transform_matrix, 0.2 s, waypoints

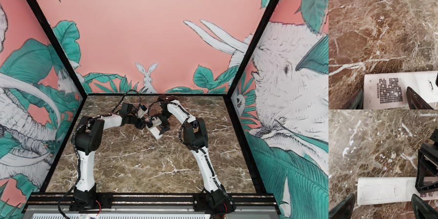R 397 -5 56, -21 45 -87, 78 61 13, 85. L 472 70 27, 34 -68 -65, -80 -57 17, 64. Camera -119 -57 880, 63 0 -77, 1 -100 0
right matrix: -0.590 0.781 -0.206 0.397 0.651 0.611 0.451 -0.005 0.478 0.132 -0.869 0.056; gripper: 0.085
left matrix: 0.488 -0.803 0.342 0.472 -0.463 -0.571 -0.678 0.070 0.740 0.172 -0.651 0.027; gripper: 0.064

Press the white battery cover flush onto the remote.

right matrix: -0.586 0.783 -0.210 0.395 0.651 0.609 0.452 -0.005 0.482 0.128 -0.867 0.053; gripper: 0.086
left gripper: 0.063
